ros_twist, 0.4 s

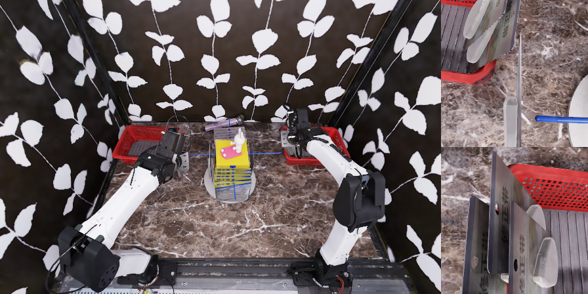R 490 -251 180, 66 -14 -74, 0 -98 19, 19. L 343 215 218, 66 4 -75, 6 -100 0, 3. Camera -129 55 874, 63 0 -78, 1 -100 1

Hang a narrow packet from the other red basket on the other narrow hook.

right_twist: {linear: {x: -0.005, y: 0.001, z: -0.030}, angular: {x: -0.01, y: -0.01, z: 0.00}}
right_gripper: {position: 0.020}
left_twist: {linear: {x: -0.001, y: -0.014, z: -0.009}, angular: {x: 0.01, y: 0.02, z: -0.03}}
left_gripper: {position: 0.000}
